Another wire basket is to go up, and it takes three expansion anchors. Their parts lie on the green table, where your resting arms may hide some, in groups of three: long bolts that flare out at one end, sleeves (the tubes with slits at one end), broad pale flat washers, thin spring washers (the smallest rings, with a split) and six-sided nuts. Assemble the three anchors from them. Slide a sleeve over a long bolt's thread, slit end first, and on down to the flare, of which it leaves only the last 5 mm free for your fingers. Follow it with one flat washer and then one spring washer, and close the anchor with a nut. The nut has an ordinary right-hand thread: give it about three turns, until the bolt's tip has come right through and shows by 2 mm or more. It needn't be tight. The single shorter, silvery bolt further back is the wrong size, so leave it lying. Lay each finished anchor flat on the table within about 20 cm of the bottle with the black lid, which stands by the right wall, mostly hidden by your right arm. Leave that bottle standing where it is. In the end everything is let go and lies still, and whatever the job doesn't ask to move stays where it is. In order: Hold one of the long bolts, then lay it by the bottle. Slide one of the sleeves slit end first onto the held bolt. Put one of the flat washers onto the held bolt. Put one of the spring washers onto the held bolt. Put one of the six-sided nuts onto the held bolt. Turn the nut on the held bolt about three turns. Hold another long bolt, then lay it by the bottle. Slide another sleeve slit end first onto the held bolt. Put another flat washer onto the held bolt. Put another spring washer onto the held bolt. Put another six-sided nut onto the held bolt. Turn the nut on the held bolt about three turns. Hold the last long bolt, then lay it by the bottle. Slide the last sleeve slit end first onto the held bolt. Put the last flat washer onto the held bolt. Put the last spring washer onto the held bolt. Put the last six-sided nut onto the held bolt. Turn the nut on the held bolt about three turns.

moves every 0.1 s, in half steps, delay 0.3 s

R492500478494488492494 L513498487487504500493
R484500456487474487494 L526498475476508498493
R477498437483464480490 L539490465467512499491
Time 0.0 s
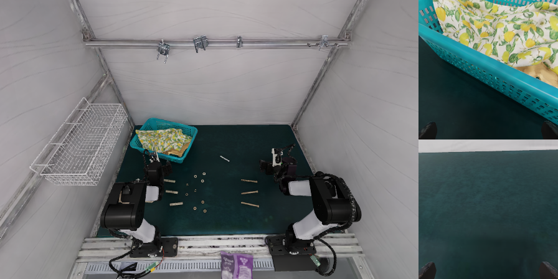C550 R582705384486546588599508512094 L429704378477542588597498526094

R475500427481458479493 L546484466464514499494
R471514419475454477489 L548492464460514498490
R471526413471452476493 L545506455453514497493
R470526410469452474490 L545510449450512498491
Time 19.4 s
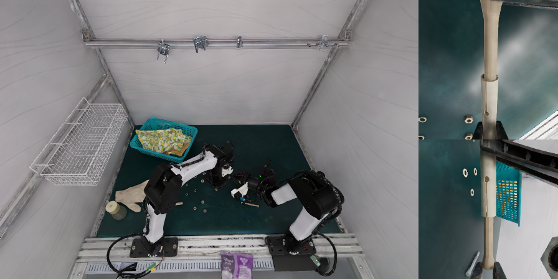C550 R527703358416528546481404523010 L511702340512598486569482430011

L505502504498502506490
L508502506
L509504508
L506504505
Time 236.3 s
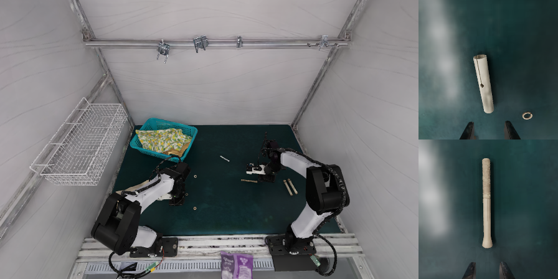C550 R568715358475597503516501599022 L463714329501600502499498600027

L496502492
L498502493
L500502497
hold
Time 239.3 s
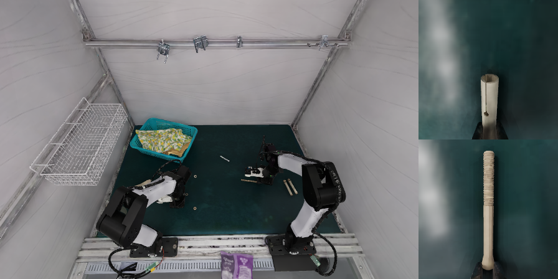C550 R567722358475597503515501599010 L462721328499600500498500600011

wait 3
R496476499502498501491 L508474499498508499490
R491450498 L514450499500516497490
R486444501512492505491 L518446500501530496490
R480438509522488508491 L522452502502544494490
R474444515532484511491 L522466495501554496490
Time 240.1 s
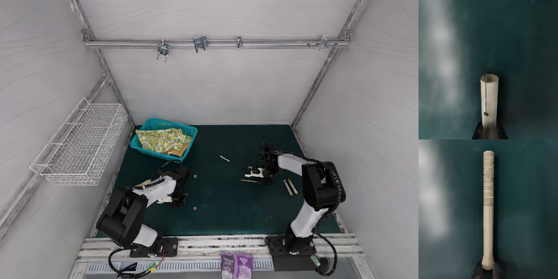C550 R567721357475597502514502599010 L462720327499600499499501600011

R473456511531484513491 L524474494499558494490
R470464509531482513491 L527474496502560494490
R469464516533482514491 L528474500504560493490
R465460520537482515491 L532472503504562493490
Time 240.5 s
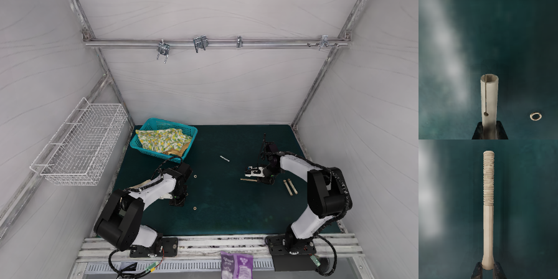C550 R565715356472596509508493599010 L465716327501600499520501598011

R464458522538482516491 L532472503505562491490
R462456523540482515491 L532474503505562491490
R464456525540482515491 L530476501504562493490
R463454526540482515491 L532476503504562493490
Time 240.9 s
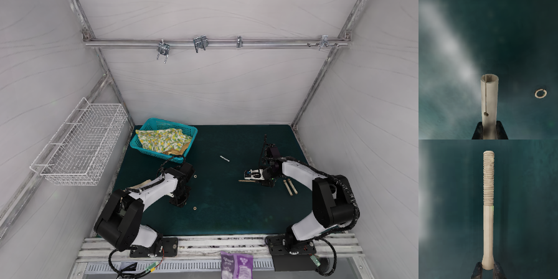C550 R561712355466592517500482598010 L468714327504600499546499589011

R463454526538482516491 L533476504504562493490
R463454526540482518491 L533478501502562494490
R463452526540482518491 L531480500501562493490
R461454525541482516491 L531478500501562493490
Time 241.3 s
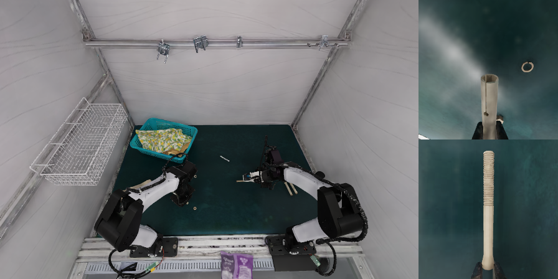C550 R557710355460588526492468595010 L472711327507600498568497573011

R460452527543482517491 L530478501504562493490
R459452528543482517491 L531478500504562493490
R459452528544482519491 L531478500504562493490
R457450530544482519491 L533480501504562493490
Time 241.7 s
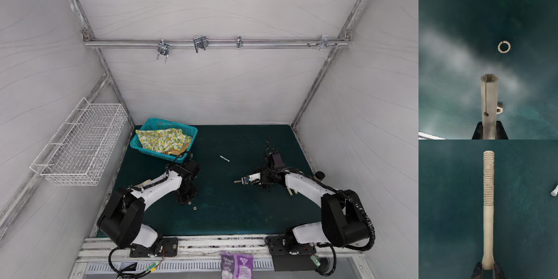C550 R553708355452581534485454588010 L476710326509600495588495548011

R456450528544482519491 L533480501504562493490
R455450530546482520491 L533478501502562491490
R455450530546482520491 L532478503502562491490
R455450530547482521491 L532478503502562491490
